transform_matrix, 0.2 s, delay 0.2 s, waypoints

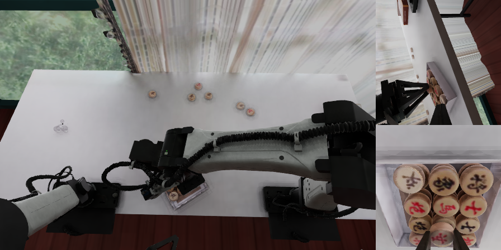R 55 18 42, 0 -3 -100, 84 54 -2, 24. L -104 41 65, 67 -59 -46, -34 31 -89, 0. Camera -38 2 614, 41 2 -91, 2 -100 -1
right matrix: -0.539 0.842 0.001 0.055 0.842 0.539 -0.031 0.018 -0.026 -0.016 -1.000 0.042; gripper: 0.024
left matrix: -0.665 -0.339 0.666 -0.104 -0.747 0.315 -0.586 0.041 -0.011 -0.887 -0.462 0.065; gripper: 0.000

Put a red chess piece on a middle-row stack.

right matrix: -0.537 0.844 0.000 0.055 0.844 0.537 -0.001 0.021 -0.001 -0.001 -1.000 0.048; gripper: 0.018
left matrix: -0.658 -0.339 0.673 -0.104 -0.753 0.311 -0.579 0.042 -0.014 -0.888 -0.460 0.065
